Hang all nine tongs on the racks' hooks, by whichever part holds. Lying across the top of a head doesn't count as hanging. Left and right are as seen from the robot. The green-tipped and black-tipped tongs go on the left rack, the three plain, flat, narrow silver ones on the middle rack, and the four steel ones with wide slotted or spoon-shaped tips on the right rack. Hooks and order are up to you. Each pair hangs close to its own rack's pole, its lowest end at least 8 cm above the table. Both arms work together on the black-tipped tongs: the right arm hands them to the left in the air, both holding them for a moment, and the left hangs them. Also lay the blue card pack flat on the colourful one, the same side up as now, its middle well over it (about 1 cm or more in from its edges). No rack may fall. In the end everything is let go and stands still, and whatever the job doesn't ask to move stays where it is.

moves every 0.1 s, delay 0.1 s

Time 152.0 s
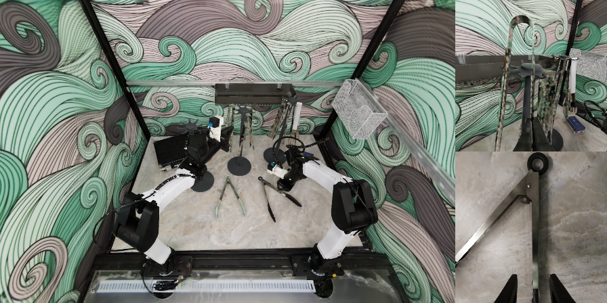C549 R570705368480597513564503577032 L507627395563489577577492436002

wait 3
L499500506499498499499
L500501511498497499499
L503501514498497499499
L505505516497497499499
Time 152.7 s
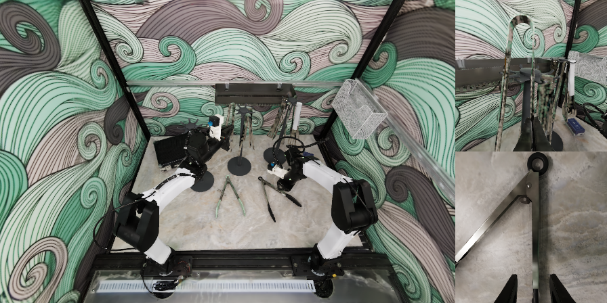C549 R570705368480597513564503577032 L508625395563487576576493436002

L508510517496497500499
L510511516496498500499
L512511514496498500499
L512512512496498500499
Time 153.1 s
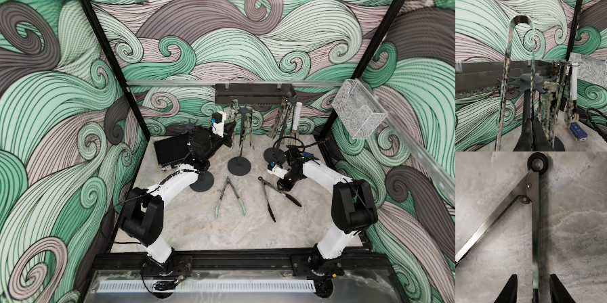C549 R570705368480597513564503577032 L510625399563486576576492436002

L510517510496497500499
L507521508496497500499
L503528506497497500499
L500532504497497500499
